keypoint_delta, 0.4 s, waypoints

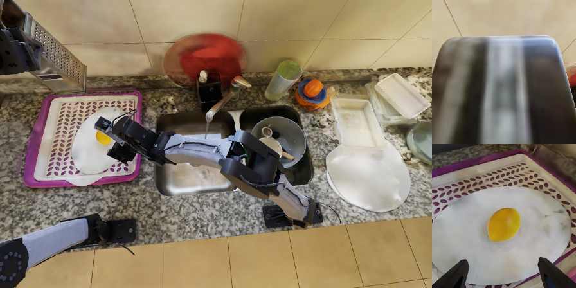R -289 635 248, -77 56 29, 36 1 93, 80. L -371 326 319, -9 61 79, 99 -3 14, 64. Camera 707, 6 93 36, 100 -6 0

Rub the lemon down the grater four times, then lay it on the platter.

R554439499488485514503484517 L500501499490500499510499502
